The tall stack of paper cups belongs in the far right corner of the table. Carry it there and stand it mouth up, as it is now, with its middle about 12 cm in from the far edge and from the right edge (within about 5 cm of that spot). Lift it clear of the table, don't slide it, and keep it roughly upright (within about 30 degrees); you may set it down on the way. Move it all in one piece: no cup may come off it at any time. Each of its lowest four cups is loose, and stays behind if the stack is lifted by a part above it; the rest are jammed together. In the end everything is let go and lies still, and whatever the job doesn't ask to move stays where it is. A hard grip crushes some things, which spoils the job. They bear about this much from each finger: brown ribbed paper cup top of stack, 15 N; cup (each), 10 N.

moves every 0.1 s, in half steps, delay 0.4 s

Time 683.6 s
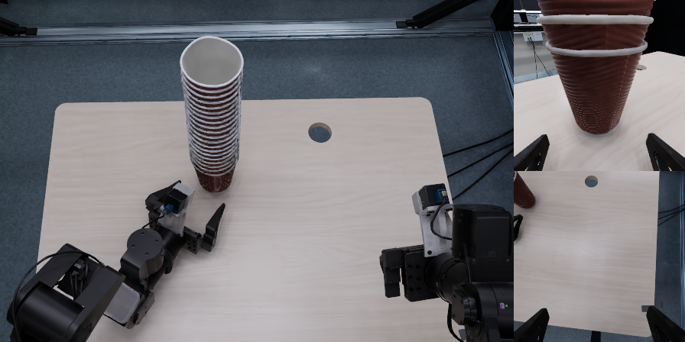C563 R570718324486581558598503520095 L490762366549514586587500451094

R377524610569482527500 L454432416479498511500
R377522608571482527500 L454460416477498511500
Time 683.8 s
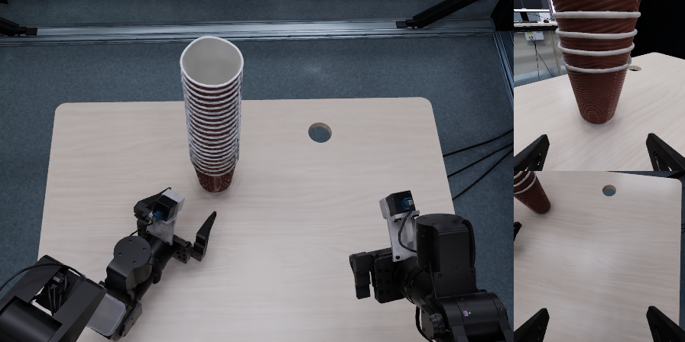C563 R561727329478574563596505527095 L487753359548516586587500451094

R377514608573482529500 L457488426479498511500
R377502606575480532500 L459504434482498509500
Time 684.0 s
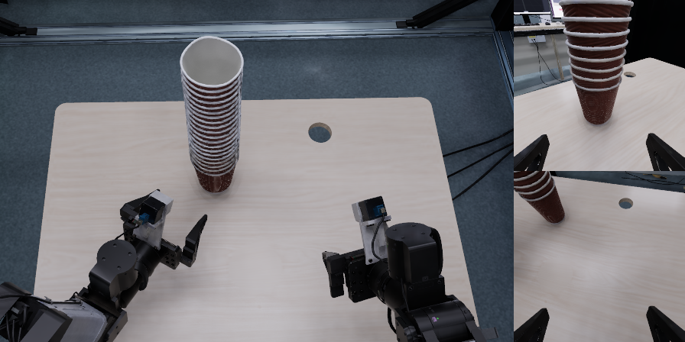C563 R552735334470566569594506534095 L483741353549517586587500451094

R381490607577480534500 L468510450486498507500
R383484601577478534500 L476508463492498504500
